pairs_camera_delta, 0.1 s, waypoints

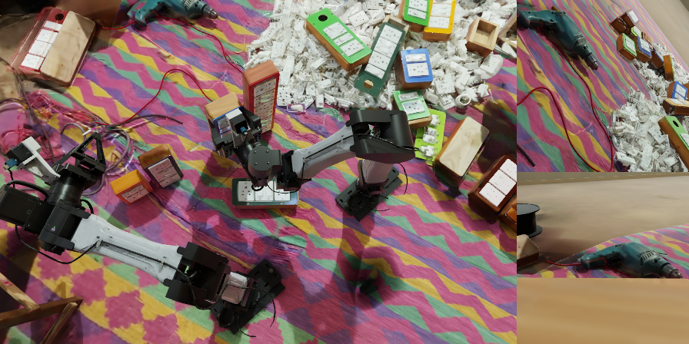R -80 -140 942, -49 -83 26, 87 -47 16, 81. L -358 -54 786, 11 -85 52, 73 -28 -62, 93. Camera 1073, 0 -31 -95

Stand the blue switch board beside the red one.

R: position x=+0 y=+2 z=+16 rotation rx=+0.2 ry=+1.6 rz=-1.7 grip=-41 | L: position x=+0 y=+0 z=+1 rotation rx=-0.4 ry=-0.1 rz=-0.4 grip=+2
